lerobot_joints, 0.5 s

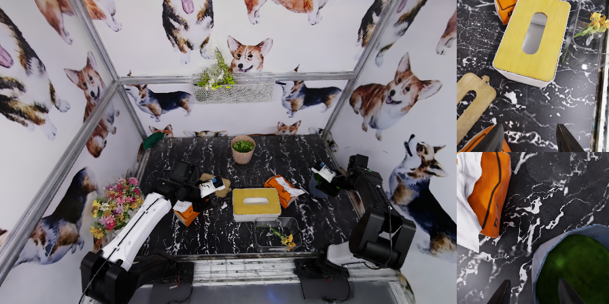R joints -26 82 60 -48 -27 -66, 313 -365 134, 45 28 -85, 70 -70 14, 42. L joints -22 69 60 -54 33 45, 219 117 200, 16 -65 -75, -97 -25 1, 50. Camera -122 60 896, 64 -1 -77, -3 -100 -1
{"right_j1.pos": -25.5, "right_j2.pos": 81.9, "right_j3.pos": 59.8, "right_j4.pos": -48.2, "right_j5.pos": -26.8, "right_j6.pos": -66.5, "right_grip.pos": 46, "left_j1.pos": -22.0, "left_j2.pos": 68.6, "left_j3.pos": 59.9, "left_j4.pos": -53.5, "left_j5.pos": 32.8, "left_j6.pos": 45.2, "left_grip.pos": 54}

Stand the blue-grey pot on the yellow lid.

{"right_j1.pos": -25.6, "right_j2.pos": 83.9, "right_j3.pos": 57.4, "right_j4.pos": -44.1, "right_j5.pos": -26.8, "right_j6.pos": -66.8, "right_grip.pos": 45, "left_j1.pos": -22.0, "left_j2.pos": 68.6, "left_j3.pos": 59.9, "left_j4.pos": -53.5, "left_j5.pos": 32.8, "left_j6.pos": 45.2, "left_grip.pos": 54}
